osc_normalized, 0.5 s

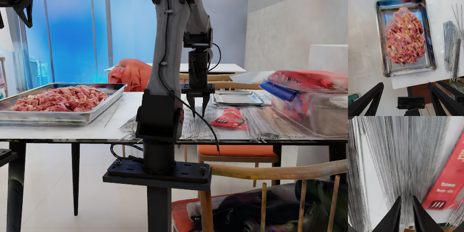R 371 -274 31, 9 -3 -100, 6 -100 3, 24. L 278 268 305, 47 -2 -88, -2 -100 1, 92. Camera -524 -353 262, 95 17 -26, 18 -98 0

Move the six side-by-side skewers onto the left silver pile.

[-0.006, -0.002, -0.002, -0.006, 0.007, 0.000, 0.47, 0.000, 0.000, 0.000, 0.000, 0.000, 0.000, -1.00]
